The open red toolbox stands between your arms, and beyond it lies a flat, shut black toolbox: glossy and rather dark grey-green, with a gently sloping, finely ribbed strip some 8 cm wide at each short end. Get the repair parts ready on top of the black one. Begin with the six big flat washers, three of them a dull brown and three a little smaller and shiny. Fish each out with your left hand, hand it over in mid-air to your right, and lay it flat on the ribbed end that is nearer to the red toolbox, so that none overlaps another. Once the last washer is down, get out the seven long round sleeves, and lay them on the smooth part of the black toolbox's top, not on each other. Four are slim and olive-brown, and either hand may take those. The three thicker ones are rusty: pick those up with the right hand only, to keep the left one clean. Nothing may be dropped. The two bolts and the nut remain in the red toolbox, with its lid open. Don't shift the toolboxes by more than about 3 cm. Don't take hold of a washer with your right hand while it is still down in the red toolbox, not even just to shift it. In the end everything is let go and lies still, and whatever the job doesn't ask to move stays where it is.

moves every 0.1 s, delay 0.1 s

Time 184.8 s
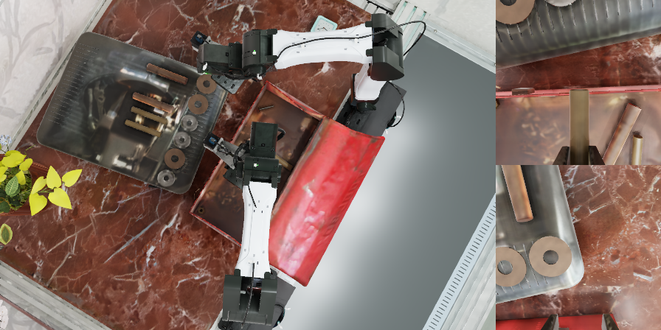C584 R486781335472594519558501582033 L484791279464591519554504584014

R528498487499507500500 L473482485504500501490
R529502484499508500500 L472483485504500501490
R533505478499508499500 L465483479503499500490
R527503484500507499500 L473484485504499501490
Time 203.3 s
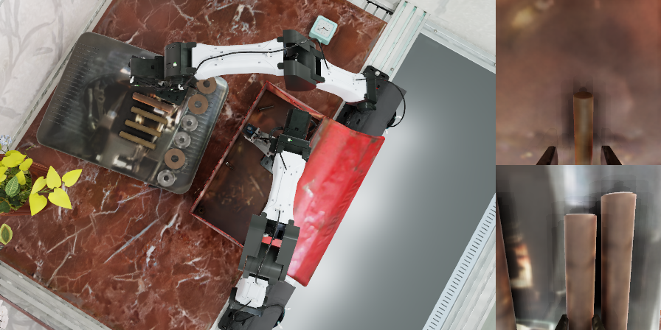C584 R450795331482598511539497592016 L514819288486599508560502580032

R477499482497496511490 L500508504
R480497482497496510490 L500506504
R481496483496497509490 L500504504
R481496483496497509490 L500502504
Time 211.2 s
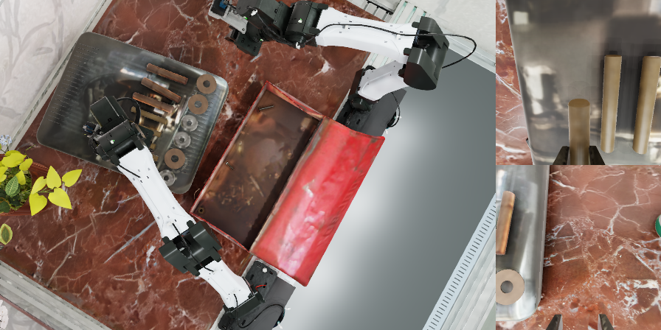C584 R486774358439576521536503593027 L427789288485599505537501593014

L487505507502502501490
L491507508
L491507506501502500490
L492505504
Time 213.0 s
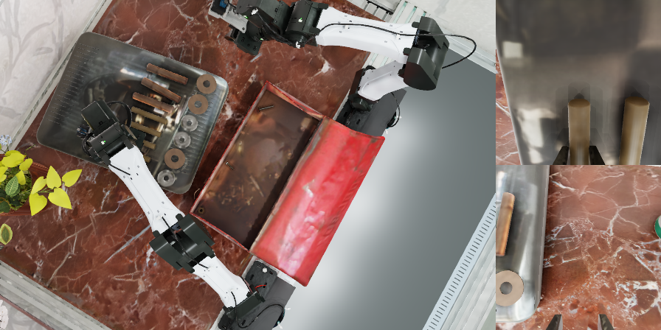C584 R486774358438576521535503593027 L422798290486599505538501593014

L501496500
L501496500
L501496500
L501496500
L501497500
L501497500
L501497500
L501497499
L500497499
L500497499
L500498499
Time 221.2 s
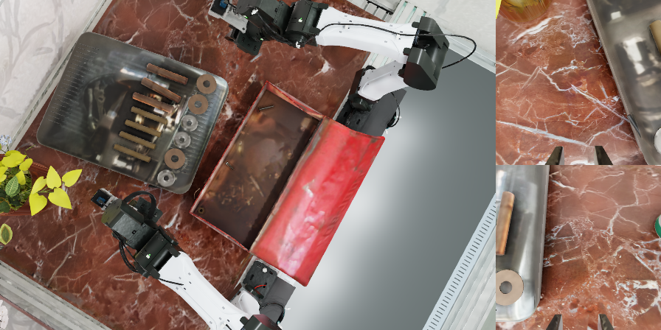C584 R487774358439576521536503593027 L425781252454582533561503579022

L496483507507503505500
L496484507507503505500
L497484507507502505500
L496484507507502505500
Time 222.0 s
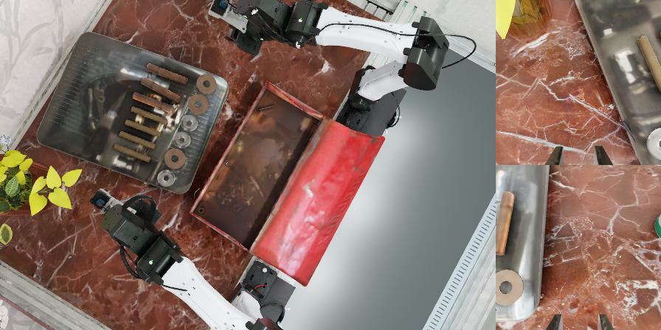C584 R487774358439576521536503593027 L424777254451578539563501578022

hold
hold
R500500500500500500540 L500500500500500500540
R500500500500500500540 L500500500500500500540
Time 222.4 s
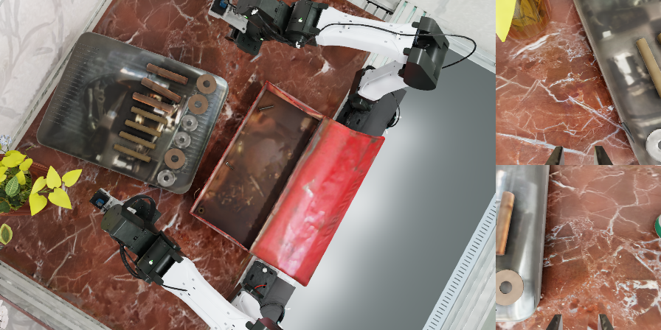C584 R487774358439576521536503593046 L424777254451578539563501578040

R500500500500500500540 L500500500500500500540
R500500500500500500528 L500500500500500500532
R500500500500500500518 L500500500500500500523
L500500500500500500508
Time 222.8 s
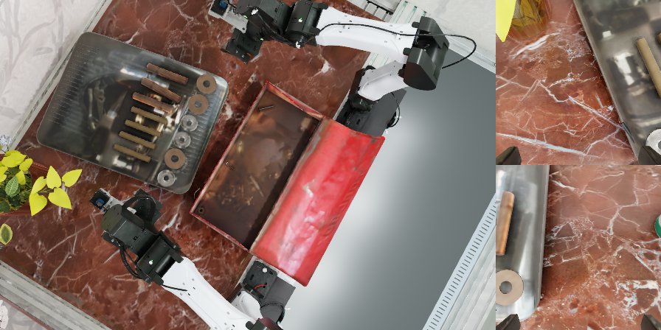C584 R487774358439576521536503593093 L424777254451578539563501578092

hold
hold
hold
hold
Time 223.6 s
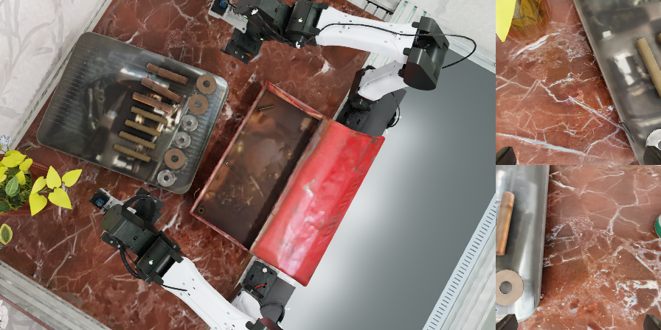C584 R487774358439576521536503593093 L424777254451578539563501578093

hold
hold
hold
hold
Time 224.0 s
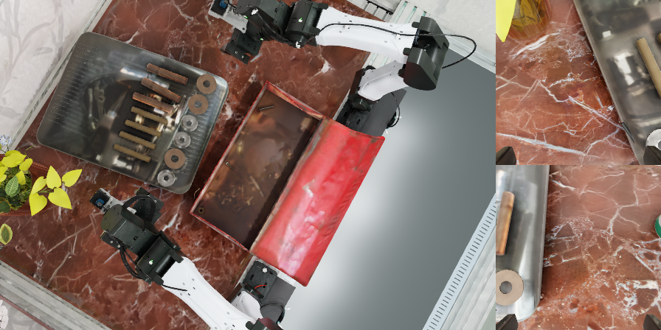C584 R487774358439576521536503593093 L424777254451578539563501578093

done
